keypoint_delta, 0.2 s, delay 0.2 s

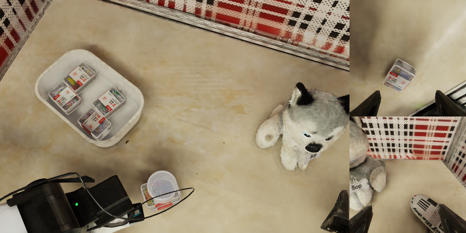R 361 669 117, 35 21 91, 93 -4 -35, 90. L -174 701 82, -8 99 9, 23 10 -97, 74. Camera 782, 0 91 41, 100 0 0

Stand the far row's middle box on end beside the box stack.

R500500500 L523502505430489498499501493
